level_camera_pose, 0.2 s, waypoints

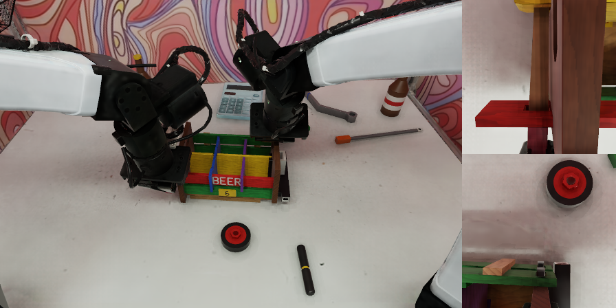R 80 396 478, 4 87 49, 100 0 -7, 10. L -125 417 368, 3 97 24, 99 0 -14, 11. Camera 495, -2 68 74, 100 3 0
R520599370504587549600500493010 L469604342503597524599500486011

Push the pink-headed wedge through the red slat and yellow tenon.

R519599369503587549600500494000 L469604343503597524599501486000
